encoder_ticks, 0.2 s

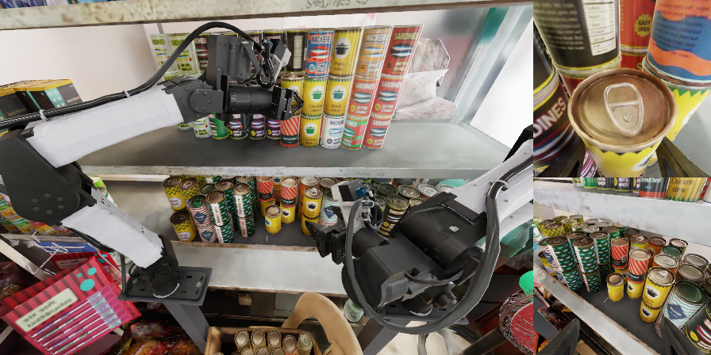R joints 117 57 41 -53 75 68, 66 -82 228, 81 53 -25, 55 -84 1, 72. L joints -52 75 81 -21 -8 -2, 278 -5 413, 70 -67 -24, -69 -73 0, 61. Camera -245 5 570, 79 8 -60, 8 -100 -4
3384,2700,2511,1448,2897,2817,72,1454,2900,2971,1808,1957,2027,61

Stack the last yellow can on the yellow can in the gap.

3387,2703,2521,1439,2900,2817,73,1454,2900,2971,1808,1957,2027,61
